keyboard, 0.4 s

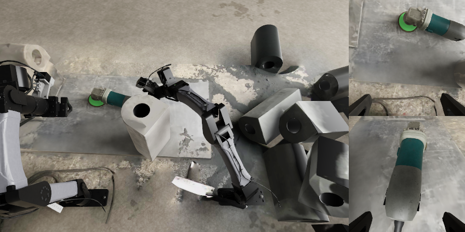R -152 781 566, -84 54 9, 11 1 99, 92. L -426 586 371, -1 89 46, 100 -1 3, 92. Camera 904, 1 86 51, 100 -1 0

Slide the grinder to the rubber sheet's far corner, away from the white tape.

R> w1
